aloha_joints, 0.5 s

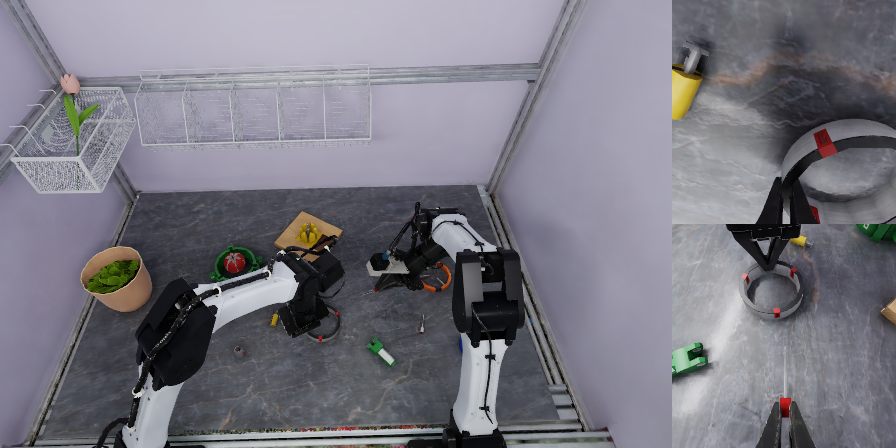R joints 2 120 91 -73 -44 -111, 351 -175 77, -18 69 -70, 96 27 2, 7. L joints -48 123 93 -61 -1 -73, 274 8 23, 0 1 -100, 44 -90 -1, 7. Camera -106 -60 888, 63 -1 -78, -2 -100 -1
[-0.834, 2.141, 1.629, -1.064, -0.019, -1.279, 0.08, 0.033, 2.100, 1.585, -1.274, -0.762, -1.930, 0.08]

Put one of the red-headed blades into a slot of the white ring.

[-0.834, 2.141, 1.629, -1.064, -0.019, -1.279, 0.00, 0.169, 2.290, 1.630, -1.227, -0.787, -2.018, 0.00]
